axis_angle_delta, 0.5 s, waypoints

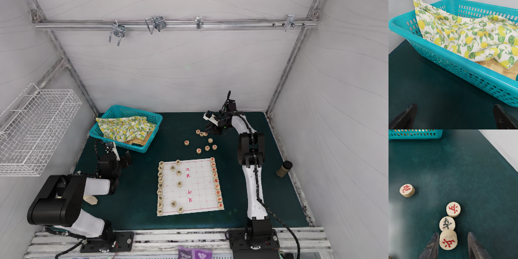R 566 -140 52, 21 78 -58, 96 -28 -3, 35. L 376 330 79, 88 21 -42, 24 -97 1, 93. Camera -127 -52 872, 64 -1 -77, -2 -100 0

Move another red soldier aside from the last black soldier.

right position: -0.7 0.2 -3.0; rotation: 0.72 0.63 0.30 5.7; gripper: 3.5
left position: 0.0 0.0 0.0; rotation: 0.92 -0.10 -0.38 0.1
